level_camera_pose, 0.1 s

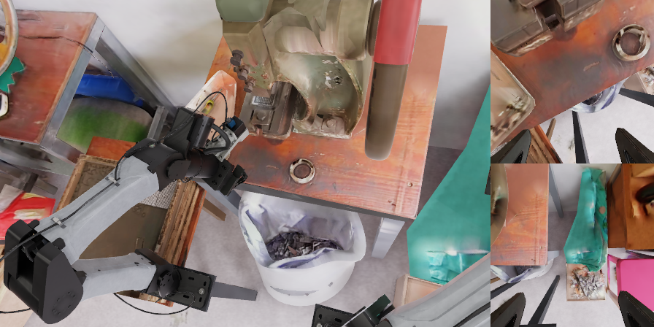R 256 550 172, 14 89 44, 96 -1 -28, 92. L -236 770 306, 28 93 25, 72 -3 -70, 83. Camera 870, -24 90 36, 97 25 0
R564637293514589544596499472092 L441692326528593525572497430083

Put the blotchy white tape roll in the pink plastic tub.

L450691324530591530572499431084
